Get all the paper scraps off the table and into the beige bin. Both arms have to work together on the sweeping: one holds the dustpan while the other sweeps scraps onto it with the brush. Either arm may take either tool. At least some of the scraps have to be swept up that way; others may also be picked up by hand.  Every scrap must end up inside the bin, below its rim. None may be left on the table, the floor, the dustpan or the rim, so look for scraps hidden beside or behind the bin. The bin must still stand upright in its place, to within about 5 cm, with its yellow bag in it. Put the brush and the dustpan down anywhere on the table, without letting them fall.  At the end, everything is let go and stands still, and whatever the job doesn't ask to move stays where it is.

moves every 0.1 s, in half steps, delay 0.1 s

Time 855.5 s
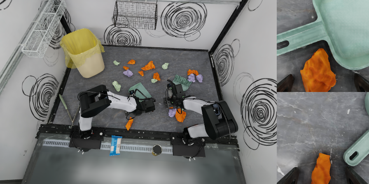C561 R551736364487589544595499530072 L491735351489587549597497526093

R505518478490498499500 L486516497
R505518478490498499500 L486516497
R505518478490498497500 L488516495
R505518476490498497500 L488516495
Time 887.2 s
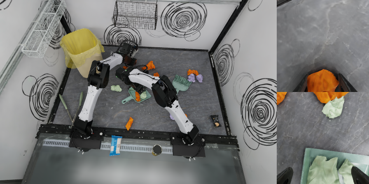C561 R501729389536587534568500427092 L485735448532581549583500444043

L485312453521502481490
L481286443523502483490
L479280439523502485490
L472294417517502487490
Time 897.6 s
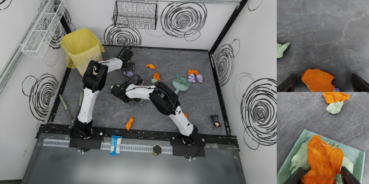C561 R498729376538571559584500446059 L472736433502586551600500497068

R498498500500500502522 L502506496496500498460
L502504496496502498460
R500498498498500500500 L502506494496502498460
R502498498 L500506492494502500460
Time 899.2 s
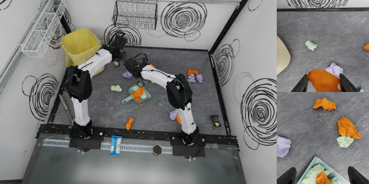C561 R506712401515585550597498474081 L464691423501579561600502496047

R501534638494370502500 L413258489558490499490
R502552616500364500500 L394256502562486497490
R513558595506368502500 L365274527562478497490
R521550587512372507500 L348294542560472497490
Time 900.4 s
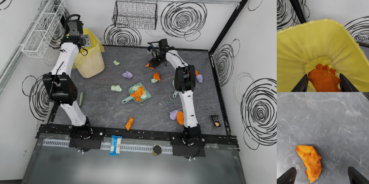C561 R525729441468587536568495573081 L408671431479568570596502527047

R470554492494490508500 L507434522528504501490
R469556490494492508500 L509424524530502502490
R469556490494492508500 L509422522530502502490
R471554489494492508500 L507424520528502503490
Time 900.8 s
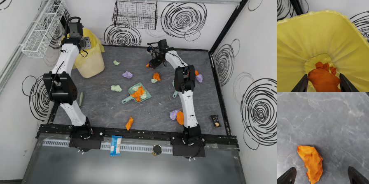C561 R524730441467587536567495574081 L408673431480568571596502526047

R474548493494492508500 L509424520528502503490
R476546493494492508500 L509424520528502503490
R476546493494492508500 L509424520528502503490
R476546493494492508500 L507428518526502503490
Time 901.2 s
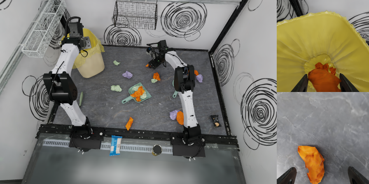C561 R524731441467587536567495574081 L409672432480566572597501526047

R478542493494494508500 L503434514524502503490
R484528493496496506500 L500440508520500501490
R490508497 L498448502516500501490
R496504496 L498462500510500501490
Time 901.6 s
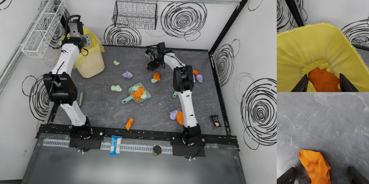C561 R521736440463587533565498576081 L410667434480561577597500525047

R500504496 L498480498
R502504496
R504504496 L500512498
R504504496 L500512498
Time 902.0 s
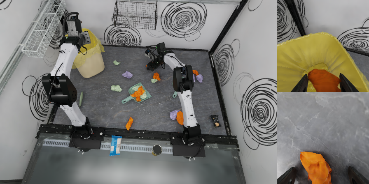C561 R520736440462586534565499576081 L410662434480557580597499525047

R504504496 L500512498
R504504496 L500512498
R504504496 L498512498
R504504496 L498512498
R504504496 L500512498
R504504496 L500512498
R504504496 L500512498
R504504496 L500512500
R504504496 L500510500
R504504496 L500510500
R504504496 L500508500
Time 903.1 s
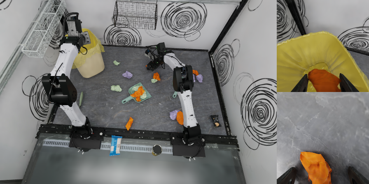C561 R520736440462586534564499576081 L409662433480558579597499525047

R504504496 L500508502
R504504496498500498460 L498506500498500500526
R504504496498500498460 L498506500498498500526
R506502498498502496460 L504486492502498502523
R510502499498502496460 L507464482506496504500
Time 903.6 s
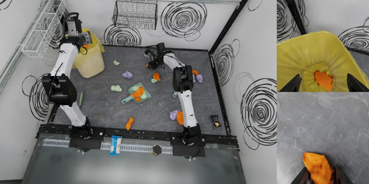C561 R519736440461586533564500577039 L409662433480558579597500525071

R510502499498502496465 L529448446506494504500
R510502497498502496465 L549432411506492502500
R510496493496502498465 L575438368502494496500
R507488490494500500490 L588454341498496494500
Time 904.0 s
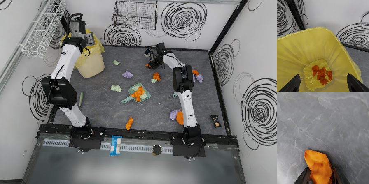C561 R519736440461586533564500577036 L418658424479558579597502525071

R503440484498494506490 L591494331487500491500
R501394480505488512490 L589528335480502491500
R479370449505466514490 L584558343474506491500
R450350427511446515490 L582576349472510491500
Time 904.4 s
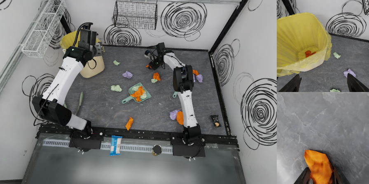C561 R520735436461588528562502579036 L435656402486562577598500518071

R420350394515420517490 L578592354468514492500
R401366363515402515490 L575600356468518492500
R381400340513390513490 L573608360466520492500
R377426330511386511490 L573614362464522492500
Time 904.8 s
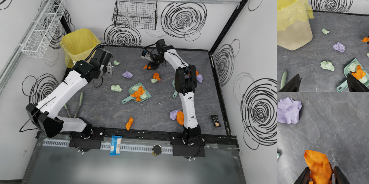C561 R512720421452587514532502595036 L451670379498574568600500503071

R385454330510390507490 L579616364462522492500
R395470335510396507490 L583616363462524492500
R410482357512414507490 L585616361462524494500
R422488382513428509490 L583616361460524494500
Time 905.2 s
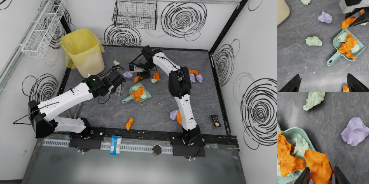C561 R495721394455588487478503598036 L466689357509585553599499484071

R448492427513452511490 L587614365462524496500
R466494466513470513490 L591618367462524498500
R484494493511486513490 L592620375466522500500
R490494509509496514490 L592620385470522500500
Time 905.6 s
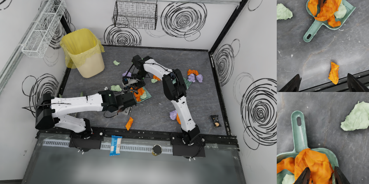C561 R487728379461589475453504588036 L481709332515593532593497463071

R493488512507500514490 L556624419478512501500
R495488512505502512490 L523626449484504503500
R495482512505502512490 L497604480490496505500
R497482512505502510490 L492578494494494504500
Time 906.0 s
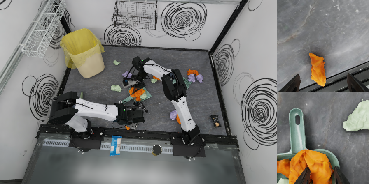C561 R487730379460588476452502588036 L487727322513596524590498456071

R499480510505502510490 L498548500496494500500
R501476510504502508490 L496532502496494500500
R501476512502502508490 L490524503496494502500
R501474514504502508490 L484520501496496506500
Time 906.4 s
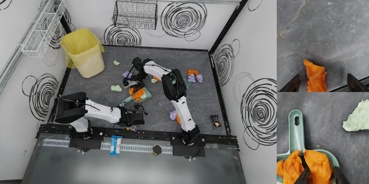C561 R487731379459588476452502588036 L488735322514596523590497457071

R501474512504502508490 L480518501496496506500
R499474510504502508490 L480516499496496508500
R494478504502500508490 L480514499496496508500
R492484500 L480512499496496508500
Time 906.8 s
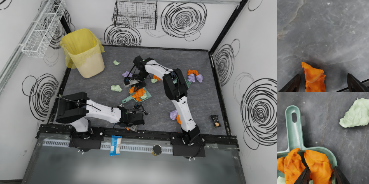C561 R488729381458588478454500589036 L488735322515596524590497457071

R492492496 L480512499496496508500
R494496496 L480512499496496508500
R494496496 L482510499496496508500
R496498498 L482510499496496508500
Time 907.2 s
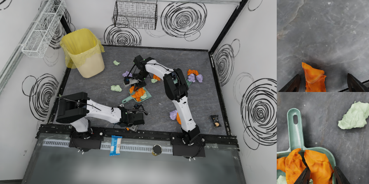C561 R488728381456587478453499588036 L488735322514596524590497457071

L482510499496496508500
L482510499496496508500
L482510499496496508500
R500500500500500498540 L482510499496496508460
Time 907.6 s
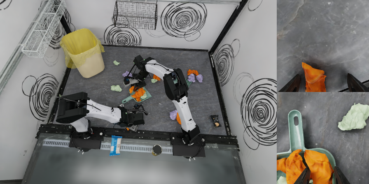C561 R487727381456587477453499588036 L488735322514596524590497457071

R500500498500500498540 L482510499496496508460
R502496498500500498540 L484508497496496506460
R502494498500500498520 L490508495496498504467
R506482494498500496515 L488508493496498504473
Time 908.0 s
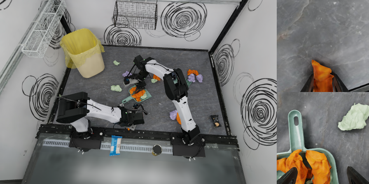C561 R487727381456587477453499588082 L486736323512596524591499458028

R507472490496500494506 L486508493494500506473
R510444499498502496500 L467504490495500514474
R511422509502502500500 L449498487493500522490
R544422534506510500500 L454450492495500520490
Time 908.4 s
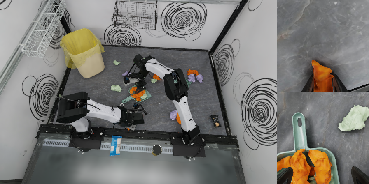C561 R487722381456587477453500588092 L486736323512596524591499459027

R579432552506516498500 L462400500499502516490
R628460575502528494500 L464352536510496503490
R657480590501536490500 L468324572520492491490
R671494591499540490500 L435334602528484493490
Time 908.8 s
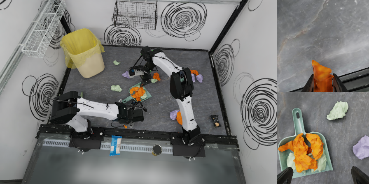C561 R499713390453587484463497593092 L482723325508597524592502461027

R671498589501540490500 L412354615532482498490
R671498583502542492500 L402366617534482502490
R670500579502544492500 L406366619536482500490
R672510571500548494500 L410358621538484500490
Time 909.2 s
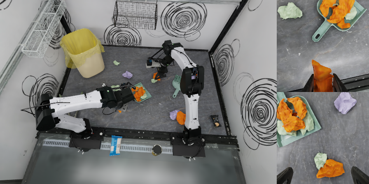C561 R526712406451587496487497599092 L471701343509593536597500475026

R676518567496552494500 L412356623540484500490
R679532557492556496500 L414354623540484500490
R679538553492558498500 L416354621540484500490
R681554545488560501500 L418350622542484500490
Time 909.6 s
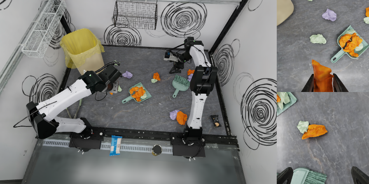C561 R555709416452587512514495599092 L458682363505585552600499491026

R681560545488560503500 L420350624542484502490
R671560557498554500500 L421358632544484504490
R662558564504550500500 L421362640546486502490
R612586544502536500500 L416370649550486501490
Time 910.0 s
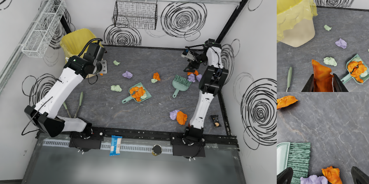C561 R585713424456586526544495590092 L443663383496576565600500506026

R569616524494524500500 L414372655554486501490
R524626505488512503500 L408388655556488505490
R498624498486506503500 L404398657556488507490
R492602494488502503500 L406430647546490508490
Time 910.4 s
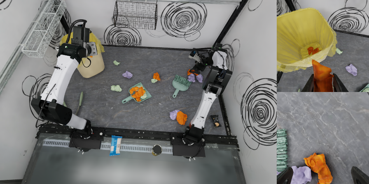C561 R597723427460586532554495584092 L425653405485565575598500519026

R492580496492502500500 L409452641540492506490
R492562500494500500500 L432498614524496503490
R490558499492500500500 L449530593514500499490
R490552497492500500500 L475524565510502499490
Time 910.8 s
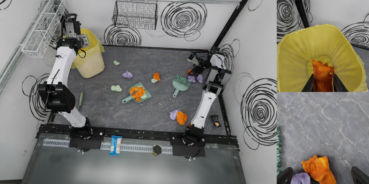C561 R597730427459586531555495584092 L408662425477562575596501529026

R488552495490500501500 L491514549510504499490
R488552493490500501500 L502488532514504501490
R490550493488500501500 L503472524516504501490
R490550493488500501500 L505462518518504503490
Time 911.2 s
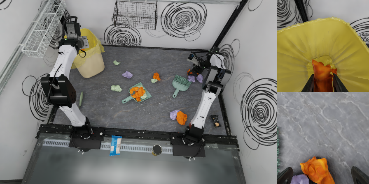C561 R596730427460586532554494584092 L406668429477564573596501529026

R491550490488500501500 L503462518516504503490
R494542492490502501500 L505462516516502503490
R498526496494502498500 L503462516516502503490
R504510498 L503464514514502503490
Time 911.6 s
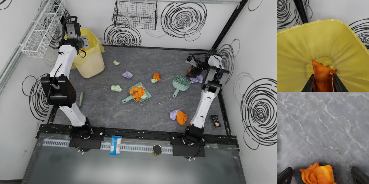C561 R595736426458586528554499584092 L406667430478563575596500529026

R504504500 L503470510512502501490
R504504498 L502476506508502502490
R504504500 L502480502
R504504498 L502484498
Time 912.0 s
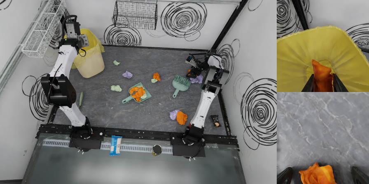C561 R595736426458587528555499584092 L406665431478560577596500528026

R504502500 L502486498
R504504498 L502486498
R504504498 L502488498
R504504498 L502488498
R504504498 L502488498
R504504498 L502490498
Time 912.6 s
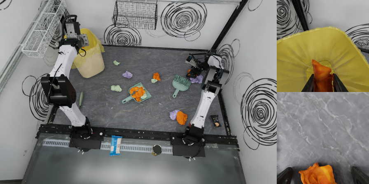C561 R595736426458587528555499584092 L406665431477559577596500528026

R504502500 L502492496
R504504500 L502496496
R504504500
R504502500 L500504498
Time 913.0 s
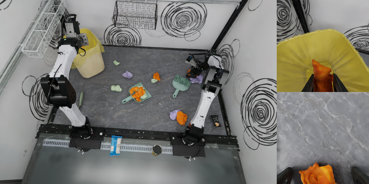C561 R595736426458587528555499584092 L406663431478558578596500528026

R504504498 L500506500
R504504500 L500506500
R504504498 L500506500
R504502500 L500506500
R504502498500500498460 L498506498498498500540
R504502500500500498460 L498506498498498500540
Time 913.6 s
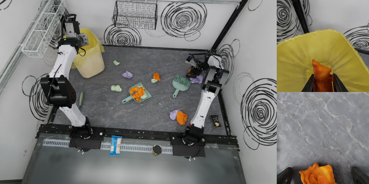C561 R595736426459587528555499584074 L406663431478558578596500528033

R504502500500500498460 L512486495502502502540
R504502500500500498460 L526466495504506504530
R504502498500500498460 L563450481502526502524
R504504496498500498460 L590438465502544502511
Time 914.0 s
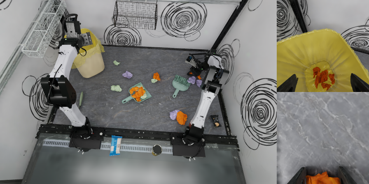C561 R595736426459587528555500584049 L409662431480558579597500525087

R499498482492500500460 L619456436490566501500
R494492470486500503460 L636484415478582499500
R499442488494500500490 L651506404470596504500
R506392508504502498490 L659524398464604506500
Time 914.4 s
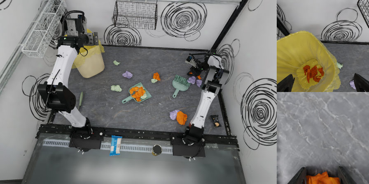C561 R595736426459587527555500584049 L426653423504559580600500495093

R477368513510504497490 L665534403467610512500
R445360517520504499490 L665536407473614515500
R386394472512504501490 L653568432477616519500
R345416444508504504490 L642608452477616523500
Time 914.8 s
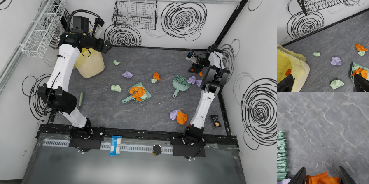C561 R592726426462588528556498583049 L451651410539568563583504445093

R328434433508506506490 L615660476477612525500
R331440443512508505490 L595688487479608525500
R337446450514512505490 L574700496483604523500
R339450452514514507490 L562702501485600521500
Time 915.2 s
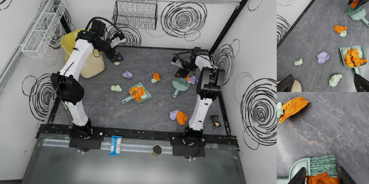C561 R560722408463590522553501584049 L470676408554580526537505407093

R337450452515514509490 L556698507489598519500
R335450451515514509490 L555694509491594517500
R335450451515514511490 L545684518497582518500
R335450447513514511490 L535678524499570520500
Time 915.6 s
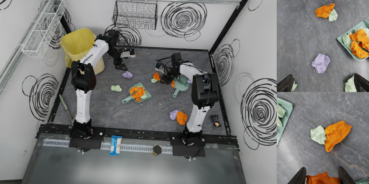C561 R536722396464590523553500585049 L478702413551586503497505400093

R339452448511514513490 L503662522499548522500
R343452452511514513490 L475652517497528524500
R348452458513510515490 L460628498491514520500
R348450462513508519490 L466606492489506515500
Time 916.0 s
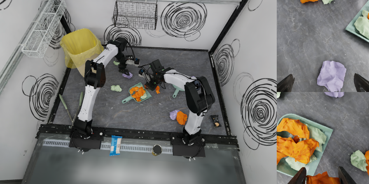C561 R509721383464590524552498585049 L482723419544590495472508404093

R383470478511508517490 L471590483485500511500
R413492493509508518490 L475584477480498509500
R449506513505508514490 L477576475480498507500
R471512522505508514490 L477570473478498507500
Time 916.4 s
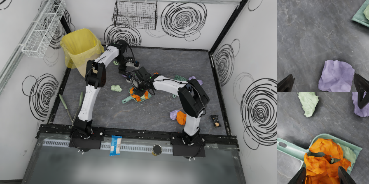C561 R493722374462589525551497586049 L481728421542591496470510405093

R485512519503504512490 L476564471478498507500
R491510515501502510490 L478560471478496505500
R487496515501502512490 L478556471480496505500
R485488515503500512490 L478556471478496505500
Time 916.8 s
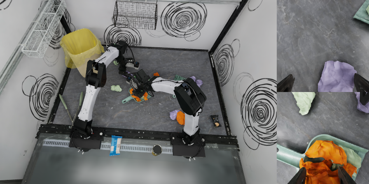C561 R493727375463589526553497585049 L481730421541591496470509405093

R485482515503500512490 L478550471478496505500
R485480515503500512490 L483542475482498505500
R487480513503500512490 L485538477484498505500
R487480513501500512490 L487536479486500507500
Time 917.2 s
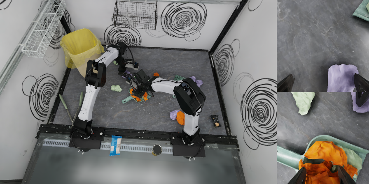C561 R492728375462589527553497585049 L480732420542590493471507405093

R489482511501500510490 L487534479488500509500
R490484509500500508490 L487534481488500509500
R488486505500500506490 L489532483490500509500
R490486505 L489532485490500509500
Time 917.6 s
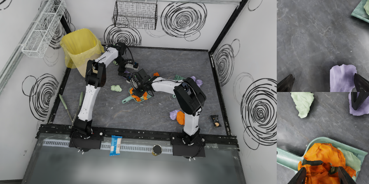C561 R492727376460588526553499585049 L480732419542590491471504404093

R492488504 L489532487492500508500
R492488506 L491530488492500506500
R496492504 L492526494496500506500
R500500500 L500500500500500500500
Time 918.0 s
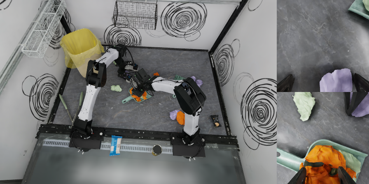C561 R491726377459587527553500585049 L479736417541591488472500404093

R500500500
hold
hold
R502502498500500500525 L500502500500500500460
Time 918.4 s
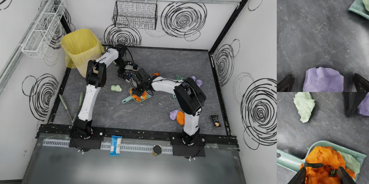C561 R491726377458587527553500584049 L479736417541591488472500404093

R502502498498500498525 L500504500500500500460
R504500496498500498522 L500502502502500500460
R506498494 L500502502502500500460
R509490489494500494500 L500502500500500500460
